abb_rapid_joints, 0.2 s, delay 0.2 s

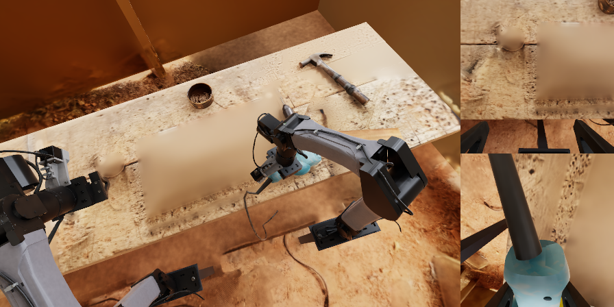R joints 25 95 65 -64 -6 -78, 230 -167 79, -12 7 -99, 97 23 -11, 49. L joints 14 76 99 -85 7 10, 272 348 319, 47 -1 -88, 3 -100 2, 92. Camera 14 -2 855, 40 -2 -92, -29 -95 -10
T_ROB_R: MoveAbsJ [25.4,94.8,64.6,-64.0,-5.9,-78.2], vmax, fine, tool0;
T_ROB_R: g_MoveTo 48.6;
T_ROB_L: MoveAbsJ [13.5,76.2,98.6,-84.6,7.2,10.0], vmax, fine, tool0;
T_ROB_L: g_MoveTo 92.0;

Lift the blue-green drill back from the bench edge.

T_ROB_R: MoveAbsJ [19.6,103.7,79.7,-63.7,-5.4,-67.7], vmax, fine, tool0;
T_ROB_R: g_MoveTo 6.4;
